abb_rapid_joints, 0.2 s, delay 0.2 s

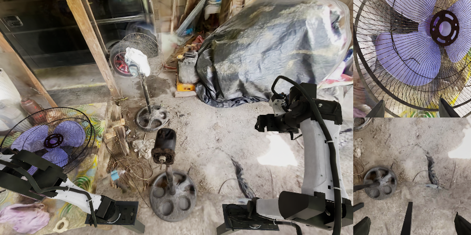R joints -14 78 99 -84 -6 -10, 279 -356 299, 47 1 -89, -2 -100 -2, 92. L joints 79 106 101 -66 26 20, 151 706 193, 47 22 -85, 75 -61 26, 58. Camera -122 0 812, 66 4 -75, 3 -100 -2
T_ROB_R: MoveAbsJ [-13.7,78.4,99.2,-84.3,-6.3,-10.4], vmax, fine, tool0;
T_ROB_R: g_MoveTo 91.8;
T_ROB_L: MoveAbsJ [78.6,106.0,101.0,-65.7,25.7,19.6], vmax, fine, tool0;
T_ROB_L: g_MoveTo 58.4;

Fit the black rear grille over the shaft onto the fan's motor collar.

T_ROB_L: MoveAbsJ [86.3,119.5,110.1,-58.1,35.0,9.0], vmax, fine, tool0;
T_ROB_L: g_MoveTo 46.7;
